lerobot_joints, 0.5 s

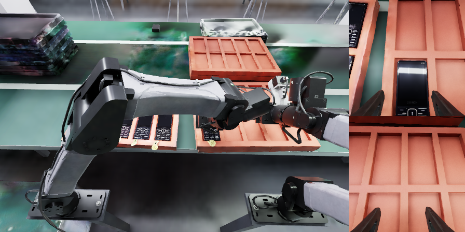R joints -1 58 26 -12 -1 -2, 293 -304 89, 71 3 -70, 3 -100 -1, 65. L joints -70 128 108 -57 -35 -68, 260 -108 89, 62 3 -79, 4 -100 -1, 66. Camera -98 8 544, 62 1 -78, 2 -100 0
{"right_j1.pos": -0.6, "right_j2.pos": 57.9, "right_j3.pos": 26.2, "right_j4.pos": -12.2, "right_j5.pos": -1.3, "right_j6.pos": -1.5, "right_grip.pos": 70, "left_j1.pos": -69.8, "left_j2.pos": 127.8, "left_j3.pos": 108.0, "left_j4.pos": -56.6, "left_j5.pos": -35.4, "left_j6.pos": -68.1, "left_grip.pos": 72}

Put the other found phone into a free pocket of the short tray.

{"right_j1.pos": -0.6, "right_j2.pos": 57.9, "right_j3.pos": 26.2, "right_j4.pos": -12.2, "right_j5.pos": -1.3, "right_j6.pos": -1.5, "right_grip.pos": 71, "left_j1.pos": -70.9, "left_j2.pos": 128.8, "left_j3.pos": 110.7, "left_j4.pos": -58.7, "left_j5.pos": -34.7, "left_j6.pos": -68.9, "left_grip.pos": 72}
